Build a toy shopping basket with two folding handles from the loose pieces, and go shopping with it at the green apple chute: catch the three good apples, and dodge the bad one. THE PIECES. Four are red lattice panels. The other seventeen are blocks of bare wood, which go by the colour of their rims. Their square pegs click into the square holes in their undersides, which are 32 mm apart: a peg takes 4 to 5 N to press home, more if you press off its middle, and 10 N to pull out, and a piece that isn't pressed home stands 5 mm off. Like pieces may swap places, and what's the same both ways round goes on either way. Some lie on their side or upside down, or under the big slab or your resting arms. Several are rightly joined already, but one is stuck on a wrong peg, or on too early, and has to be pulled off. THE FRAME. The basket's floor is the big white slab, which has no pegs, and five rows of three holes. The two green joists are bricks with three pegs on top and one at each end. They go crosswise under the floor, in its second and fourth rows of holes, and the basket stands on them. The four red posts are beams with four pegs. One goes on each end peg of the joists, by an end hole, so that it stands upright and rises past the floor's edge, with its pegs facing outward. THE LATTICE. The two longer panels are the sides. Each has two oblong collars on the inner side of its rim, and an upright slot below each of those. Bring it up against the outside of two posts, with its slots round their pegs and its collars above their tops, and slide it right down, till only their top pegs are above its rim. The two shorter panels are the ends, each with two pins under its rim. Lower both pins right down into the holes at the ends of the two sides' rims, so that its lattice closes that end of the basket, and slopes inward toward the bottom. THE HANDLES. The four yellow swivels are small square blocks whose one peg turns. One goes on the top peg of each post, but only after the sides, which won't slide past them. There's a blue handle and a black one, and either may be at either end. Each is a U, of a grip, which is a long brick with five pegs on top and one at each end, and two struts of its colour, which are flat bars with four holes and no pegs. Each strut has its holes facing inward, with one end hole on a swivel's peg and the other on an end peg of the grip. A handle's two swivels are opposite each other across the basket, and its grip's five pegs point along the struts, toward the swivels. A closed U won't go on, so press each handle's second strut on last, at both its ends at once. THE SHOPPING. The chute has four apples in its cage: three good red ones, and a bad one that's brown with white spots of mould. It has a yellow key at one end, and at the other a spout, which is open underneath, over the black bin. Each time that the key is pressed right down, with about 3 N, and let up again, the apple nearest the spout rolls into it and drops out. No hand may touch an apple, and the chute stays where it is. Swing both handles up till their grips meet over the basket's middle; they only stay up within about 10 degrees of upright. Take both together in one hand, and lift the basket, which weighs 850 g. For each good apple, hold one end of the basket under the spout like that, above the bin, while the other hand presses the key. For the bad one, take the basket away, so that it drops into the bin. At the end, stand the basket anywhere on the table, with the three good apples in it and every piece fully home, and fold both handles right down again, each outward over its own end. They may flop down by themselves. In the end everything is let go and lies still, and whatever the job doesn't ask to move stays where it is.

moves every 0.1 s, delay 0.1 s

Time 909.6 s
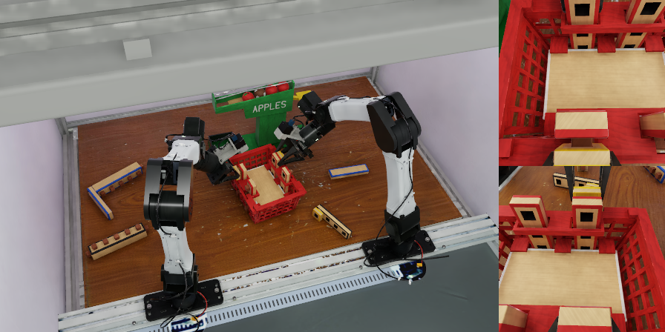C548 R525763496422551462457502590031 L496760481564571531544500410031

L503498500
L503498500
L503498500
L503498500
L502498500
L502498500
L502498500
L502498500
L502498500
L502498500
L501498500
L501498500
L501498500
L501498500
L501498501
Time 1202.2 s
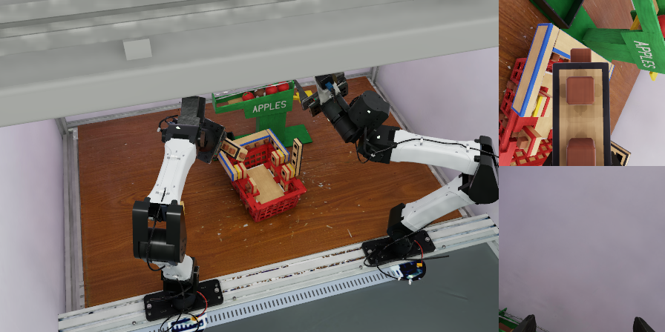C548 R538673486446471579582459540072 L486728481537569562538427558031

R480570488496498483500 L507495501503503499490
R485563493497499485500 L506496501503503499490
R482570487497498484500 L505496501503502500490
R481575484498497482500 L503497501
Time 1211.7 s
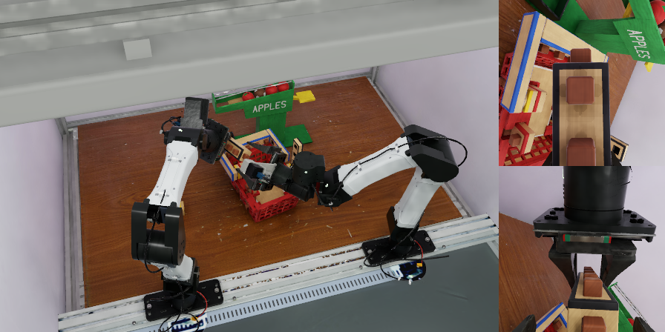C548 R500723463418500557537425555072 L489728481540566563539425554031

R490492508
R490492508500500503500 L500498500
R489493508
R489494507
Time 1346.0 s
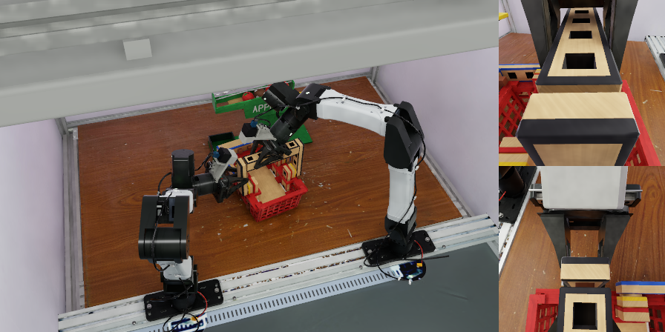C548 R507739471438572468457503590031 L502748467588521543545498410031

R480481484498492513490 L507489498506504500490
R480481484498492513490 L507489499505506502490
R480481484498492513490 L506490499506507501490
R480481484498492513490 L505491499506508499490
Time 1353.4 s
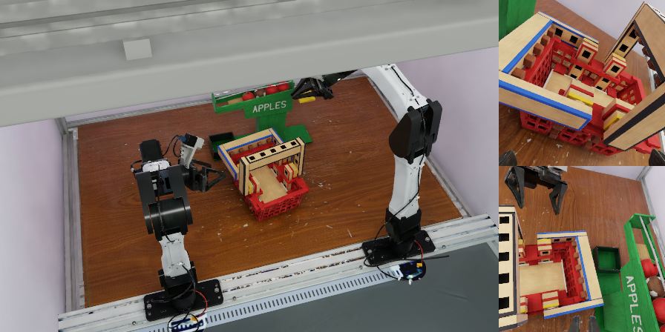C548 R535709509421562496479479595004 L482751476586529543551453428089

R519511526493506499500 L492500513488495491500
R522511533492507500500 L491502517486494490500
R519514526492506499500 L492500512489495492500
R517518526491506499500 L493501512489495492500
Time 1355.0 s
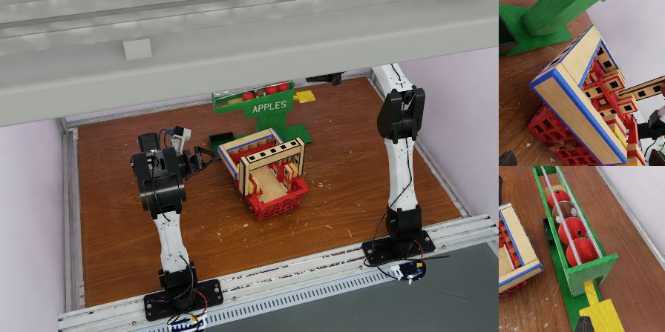C548 R549724546421560510511499599000 L478756490585526546544417465089

R508537519493511490500 L495503506496498498500
R507539515493509491500 L496503505497498499500
R507541512492507492500 L496502504
R506542509492506492500 L496502503
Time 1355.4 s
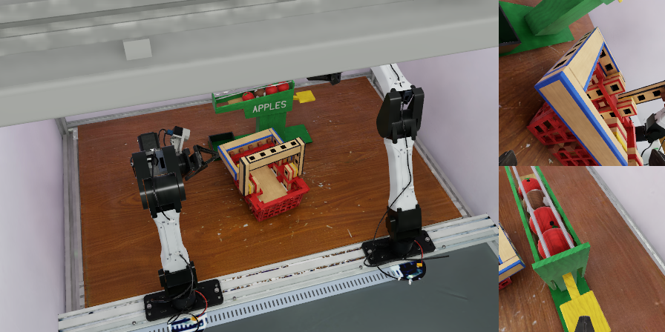C548 R551727551425564517520498598000 L477757491585526546543416468089

R505538507493505492500 L496503502
R505537505493505493500 L496503502
R504536503493504494500 L496503502
R504536502493503495500 L496503502
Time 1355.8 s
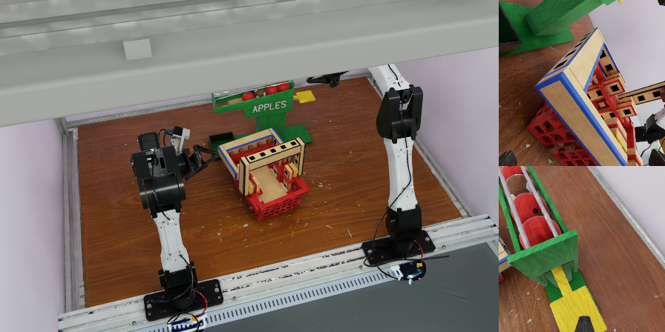C548 R551732553427566518523498597000 L477757491585526546543415469089

R504531501494503495500 L496503502
R504525500495502495500 L497502502
R504521499495502495500 L497501502
R504519498495502496500 L498501501
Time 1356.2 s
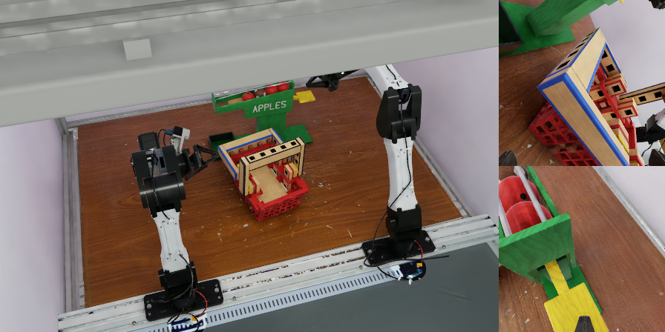C548 R551736554428567518523499597000 L477757492585526546543415469089

R504519498495502496500 L498501501
R504519498495502496500 L498501500
R504518497495502496500
R504518497495502496500
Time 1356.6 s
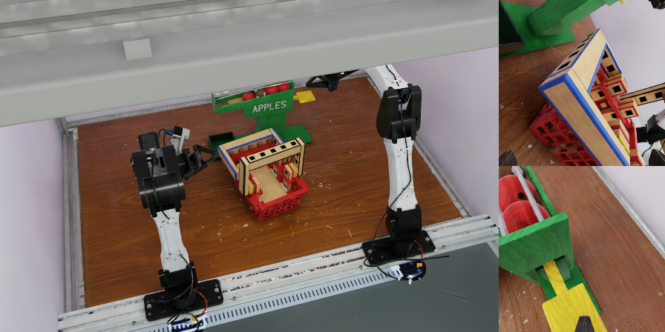C548 R551736554428567518523499597000 L477757492584527547544415469089

R504518496495502496500
R504517496495502496500
R504515496495502496500
R504514496495502496500
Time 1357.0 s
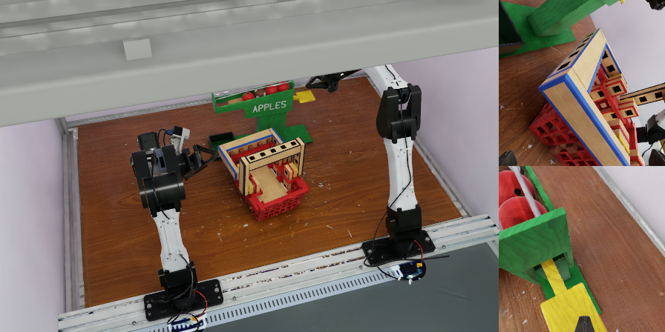C548 R551738554428567518524499597000 L477757492584527547544415469089

R504513496495502496500
R504513496495502496500
R504513496495502496500
R504513496495502496500
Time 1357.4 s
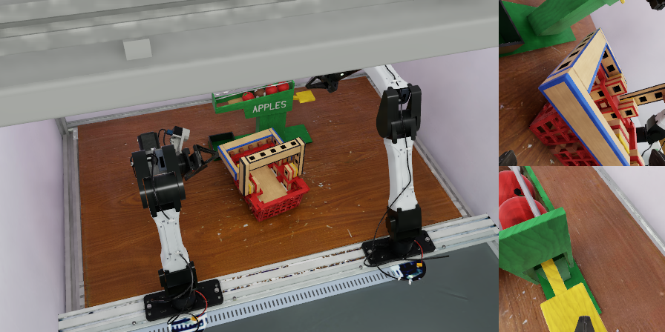C548 R551738554428567518524499597000 L477757492585527546543415470089

R504513496495502496500
R504513496495501496500
R503512496496501497500
R502510497497501498500
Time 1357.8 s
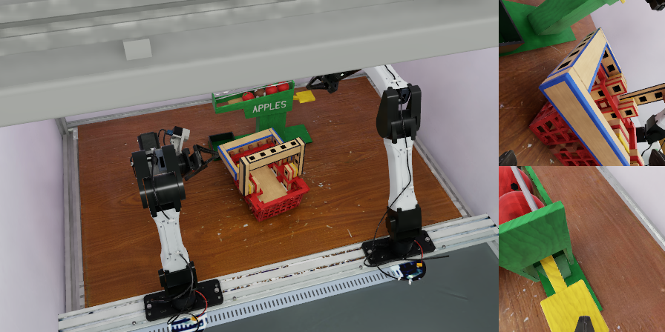C548 R552738554429568518525500597000 L477757492585527546543415470089

R501509498497500498500
R501506499
R501504499
R501503500
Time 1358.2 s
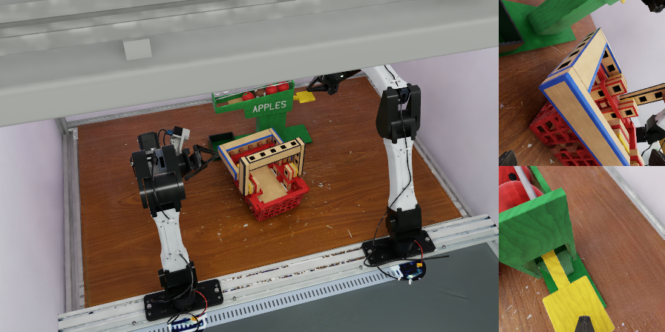C548 R552740553430570516525502597000 L477757492585527546543415470089

R500503501
R500503501
R500503501 L502502503
R500503501 L505503506
R500503501 L508504508
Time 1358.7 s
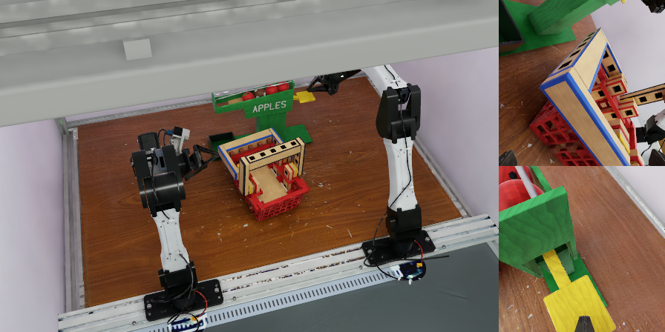C548 R552740553430570516525502597000 L477758492584527546543415471089

R500503501 L510504509
R500503501 L514503508
R500503502 L515503508
R500503502 L514504507
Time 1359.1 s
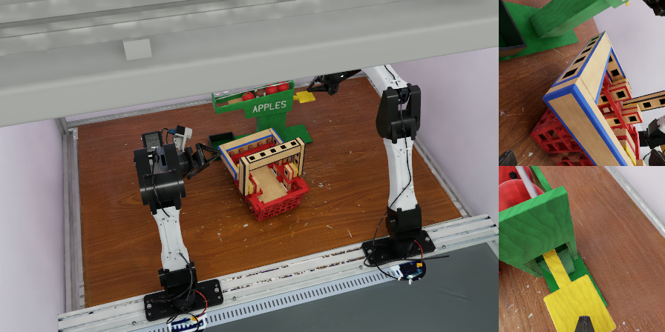C548 R552740553431570516525502597000 L479759495584527547544415471089

R500504501 L514506506
R500504501 L514507504
R500504500 L514507503
R500504500 L512506502
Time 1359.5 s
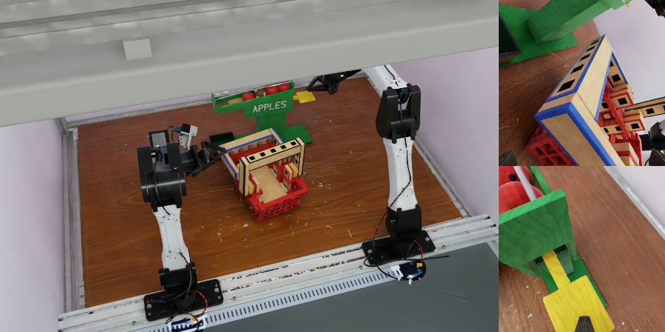C548 R552740553431570516525502597000 L483759497584527547544415471089

R500504501 L511506502
R500504501 L510506502
R500504501 L510506501
R500504501 L510506500
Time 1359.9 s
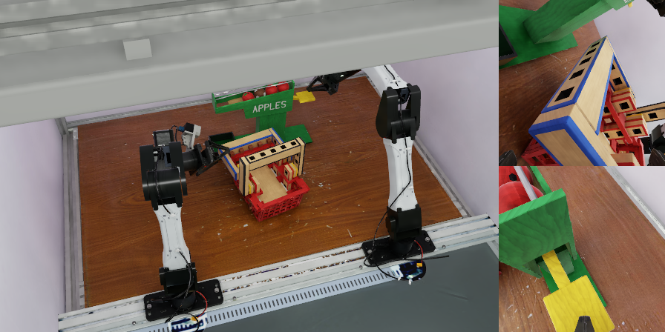C548 R552740553431570516525502597000 L485760499584527547544415471089

R500504501 L510506500
R500504501 L508505499
R500504501 L506505498
R500504501 L505505497
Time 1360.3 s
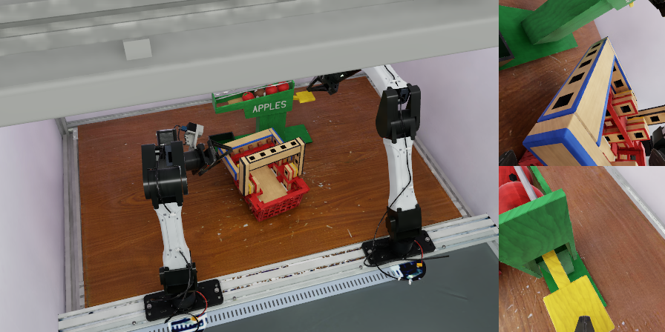C548 R552740553431570516525502597000 L486760500584527547544415471089

R500504500 L504505496
R500503500 L504505496
R500502500 L505505496
R500503500 L505505496
R500502500 L504505496
R500502500 L505505496
R500503500 L505505496
R500503500 L505505496
R500502500 L505505496
R500503500 L505505496
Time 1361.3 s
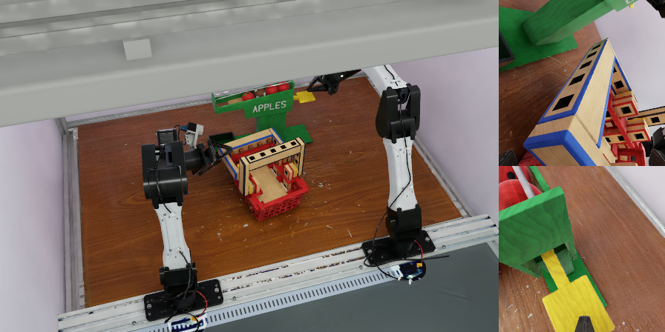C548 R552740553431570516525503597000 L486761500584527547544415471089

R500503500 L504504497
R500502500 L502502498
R500502500
R500502500
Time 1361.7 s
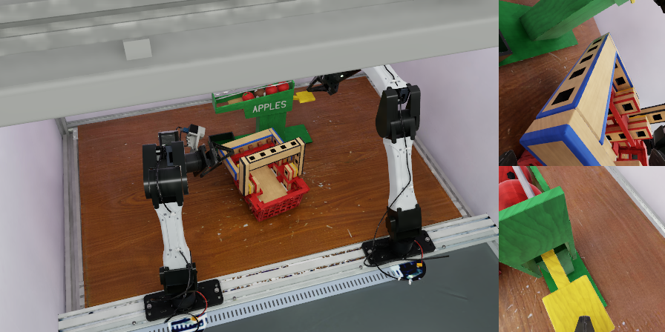C548 R552740553431570516525503597000 L488762499584527547544415470089

R500502500
R500502500
R500503500
R500502500
R500503500
R500502500
R500502500
R500502500
R500502500 L500499500500500499462
R500502500 L500499500500500499462
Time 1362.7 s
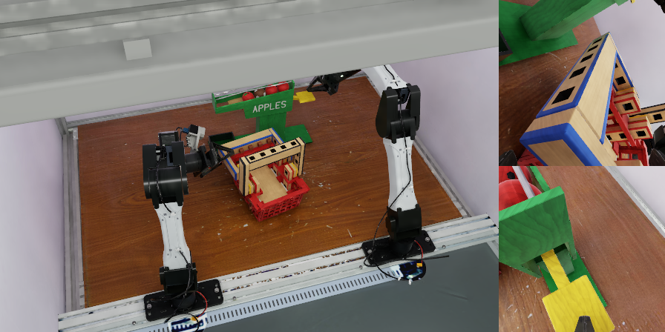C548 R552740553431570516525503597000 L488762499584527547544415470080

R500502500 L500495500504501502480
R500502500 L500491500508502504500
L500487499511503506500
L501484499513504507500
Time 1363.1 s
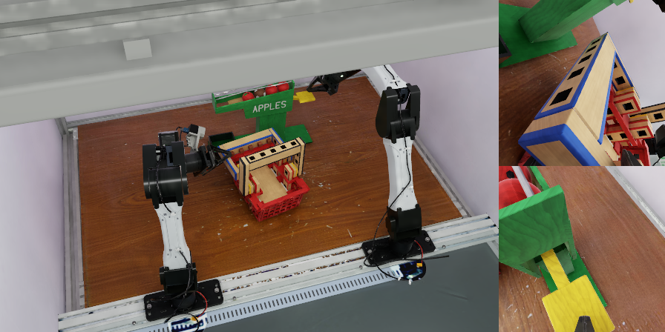C548 R552740553431570516525503597000 L488762499584527547545417468052

L501481498515505508500
L501478498517505509500
L502477496518506509493
L503476495518506509493
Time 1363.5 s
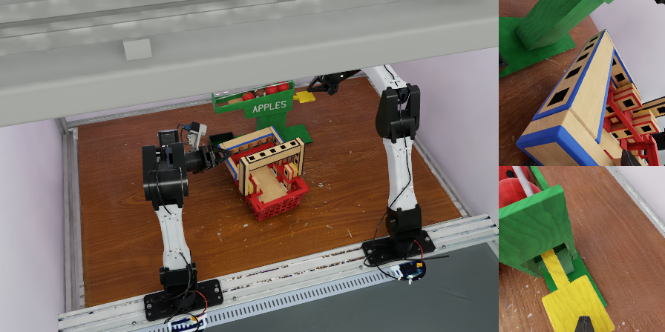C548 R552740553431570516525503597000 L488759499584527548549423458052

L504476494518506509494
L505478494517507509500
L506480493517507509494
L506480492517507509495
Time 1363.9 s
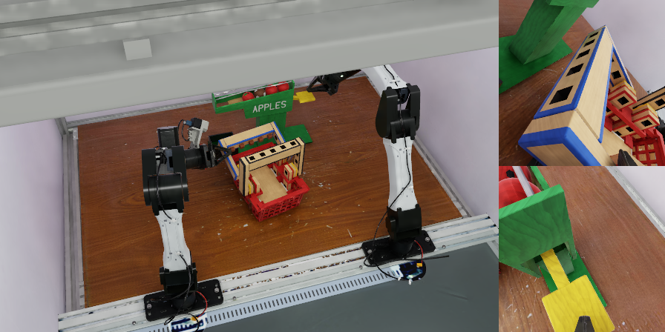C548 R552740553431570516525503597000 L488755497583527548552434446047

L507480490517507509495
L508481489517507509506
L509482489517507509500
L509483488517507508500
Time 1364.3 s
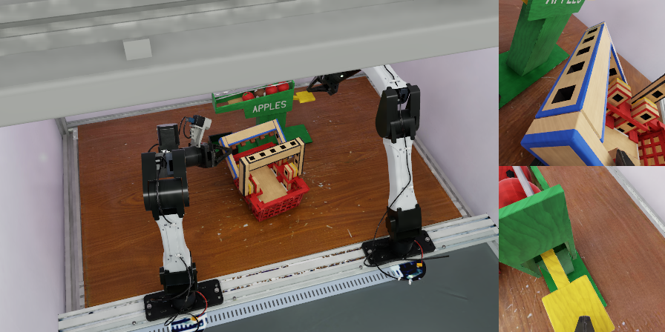C548 R552740553431570516525503597000 L488751496583527549555446436045

L510484486517507508500
L511485485516508508500
L511486484516508508506
L512487484515508508500
